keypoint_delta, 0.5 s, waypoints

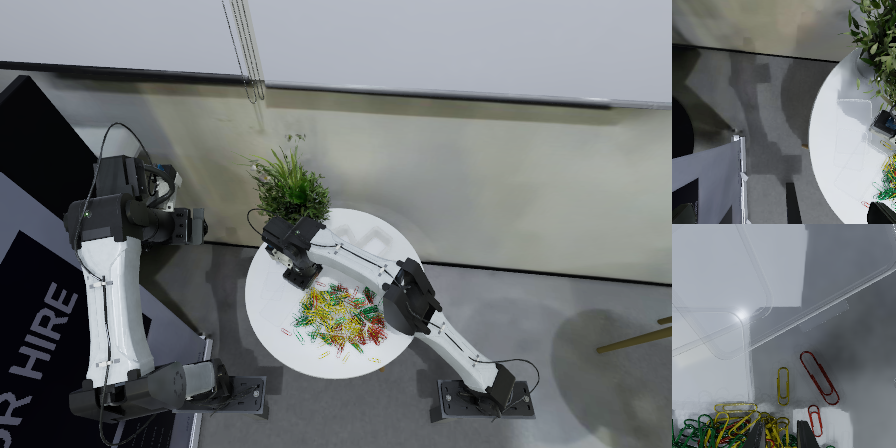R -97 878 383, -7 100 5, 54 0 84, 18. L -327 617 383, 2 88 47, 100 -2 0, 92. Camera 924, -2 84 54, 100 2 0

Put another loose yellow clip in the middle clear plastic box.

R501535504502500491508500501 L500500500500500500500500500
